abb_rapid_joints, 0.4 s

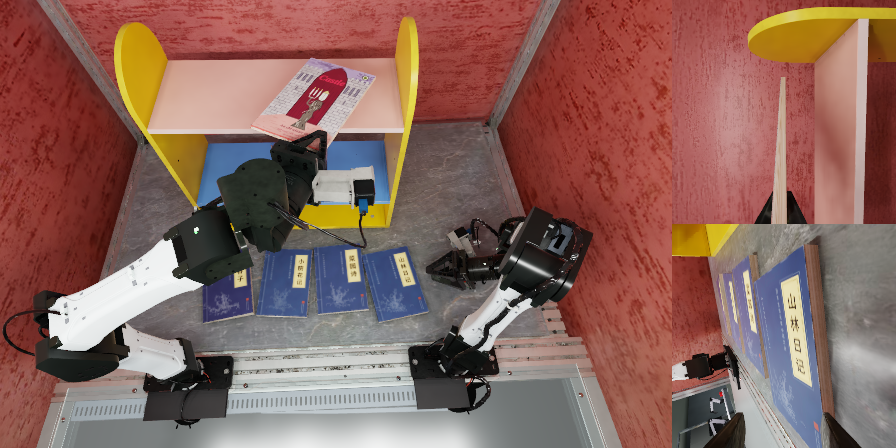R joints -36 106 46 -70 -52 -48, 200 -286 60, 13 87 -47, -7 -47 -88, 45. L joints -68 84 99 -19 -44 86, 262 -32 495, 91 -41 -5, -5 1 -100, 5. Camera -125 -50 919, 49 0 -87, -4 -100 -2
T_ROB_R: MoveAbsJ [-35.6,106.4,45.9,-70.5,-51.9,-48.1], vmax, fine, tool0;
T_ROB_R: g_MoveTo 44.6;
T_ROB_L: MoveAbsJ [-67.7,84.3,99.4,-19.1,-43.7,86.3], vmax, fine, tool0;
T_ROB_L: g_MoveTo 5.5;

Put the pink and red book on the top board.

T_ROB_R: MoveAbsJ [-35.8,106.1,44.7,-71.4,-54.1,-48.5], vmax, fine, tool0;
T_ROB_R: g_MoveTo 45.6;
T_ROB_L: MoveAbsJ [-49.0,85.8,97.5,-16.1,-26.0,88.6], vmax, fine, tool0;
T_ROB_L: g_MoveTo 0.0;
